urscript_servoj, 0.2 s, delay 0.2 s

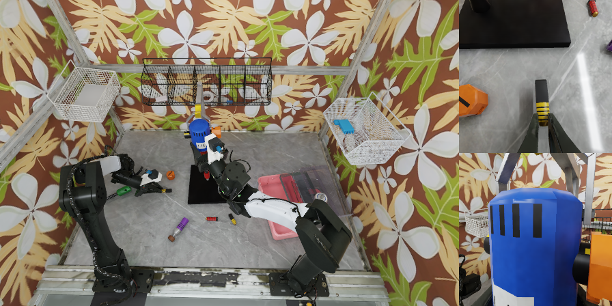R joints 49 90 56 52 13 -4, 354 36 352, 79 55 28, 57 -82 -1, 62. L joints 12 118 76 -60 49 107, 344 249 41, 1 -77 -64, -100 -1 0, 13. Camera -127 -66 871, 64 1 -77, 2 -100 0
servoj([0.8513, 1.5774, 0.9782, 0.9108, 0.2298, -0.0731]) # right
rq_move(88) # right
servoj([0.2143, 2.0667, 1.3182, -1.0478, 0.8550, 1.8742]) # left
rq_move(220) # left

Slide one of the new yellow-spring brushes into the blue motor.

rq_move(119) # right
servoj([0.2133, 2.0290, 1.3557, -1.1210, 0.8553, 1.8723]) # left
rq_move(227) # left
